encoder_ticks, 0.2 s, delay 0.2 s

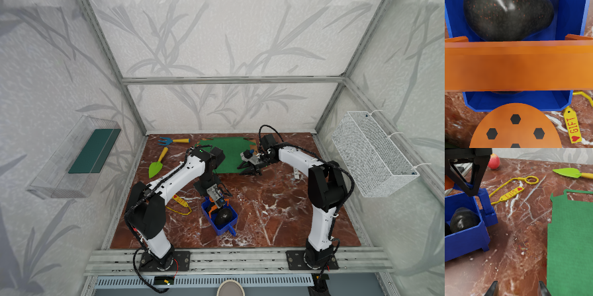R joints 19 114 86 -44 -62 -71, 347 -23 148, -16 89 -43, 98 18 0, 32. L joints -35 96 81 -76 5 110, 236 121 133, -7 -5 -100, -58 81 0, 15. Camera -133 63 882, 65 0 -76, -1 -100 -1
2264,3350,3028,1545,1337,1241,32,1646,3146,2971,1183,2101,3298,15

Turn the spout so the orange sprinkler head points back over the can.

2264,3350,3028,1545,1337,1241,33,1644,3145,2943,1212,2100,3296,0
